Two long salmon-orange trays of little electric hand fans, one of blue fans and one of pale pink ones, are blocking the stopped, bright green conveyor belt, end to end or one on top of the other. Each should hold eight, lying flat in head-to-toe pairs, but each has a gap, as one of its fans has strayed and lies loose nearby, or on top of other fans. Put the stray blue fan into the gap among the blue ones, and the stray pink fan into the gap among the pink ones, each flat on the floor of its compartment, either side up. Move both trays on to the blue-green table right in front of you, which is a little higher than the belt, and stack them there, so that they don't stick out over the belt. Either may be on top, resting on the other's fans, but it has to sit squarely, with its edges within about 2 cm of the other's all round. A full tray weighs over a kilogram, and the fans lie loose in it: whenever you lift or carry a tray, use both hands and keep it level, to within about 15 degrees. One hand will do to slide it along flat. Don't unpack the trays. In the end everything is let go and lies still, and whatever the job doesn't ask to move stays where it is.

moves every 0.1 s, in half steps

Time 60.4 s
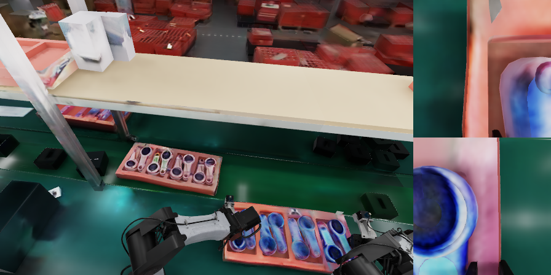C546 R648703314504589546599501489018 L529707327505591541599499490018

R496542494 L502534496
R496546494496500504490 L504536496494500502490
R496546494496500506490 L502534496494500504490
R496542494496500506490 L502530496494500504490
R496538494494500506490 L502526494494500504490
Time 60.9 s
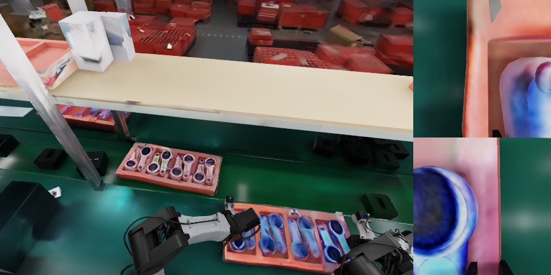C546 R649705314505589546599500489018 L529709327506591541599499489018

R493536492494500506490 L500522494494500504490
R493536492495500508490 L500520494494500504490
R493536492495500508490 L500520494494500504490
R493536492495500508490 L500520494494500504490
R491530493494500506490 L498518494494500504490
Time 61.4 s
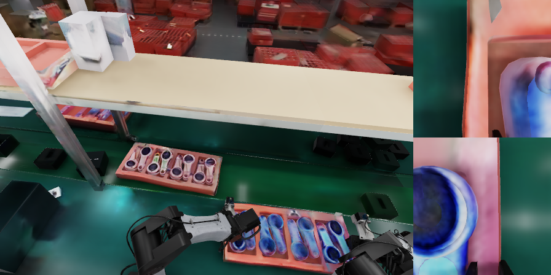C546 R649707314505589546599500489018 L530710327505591541599499489018

R489520493496500506490 L496510494494500504490
R489514493496500504490 L496510494494500502490
R489514493496500504490 L496510494494500502490
R489510493 L496510494
R489510493 L496508494
R489510493 L496508494
R489510493 L497508492
R489510493 L497508492
R489510493496500504514 L497508492496500502514
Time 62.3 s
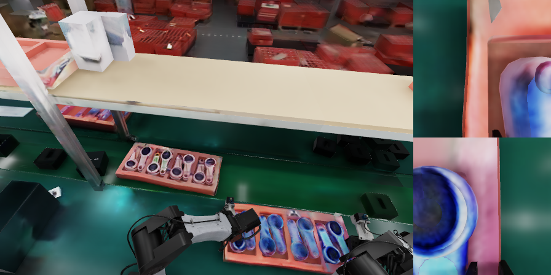C546 R649708314505589546599500489018 L530710328505591541599500489018

R489510493496500504506 L496508494496500502506
R489510493496500504505 L496508494
R486508493497500508500 L499506492
R488508493496500506500 L497506492496504502500
R489508493496500506500 L497506492496504502500
R490506495498500506500 L497506492496504502500
R489478491498500506500 L497476490496504502500
R489450489498500506500 L495448488
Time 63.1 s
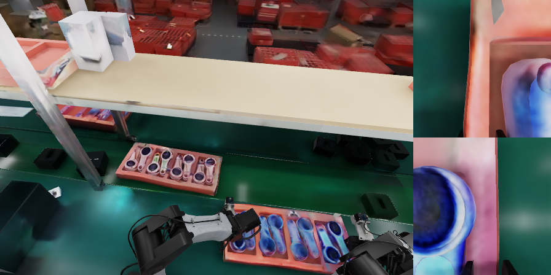C546 R649708314504589545599501489024 L530710327504591540600499491024

R489422487 L495420486
R495398490 L491400487
R486384501 L482390493
R481382509502496494500 L470390500
R444416536502498494500 L431426525501502508500
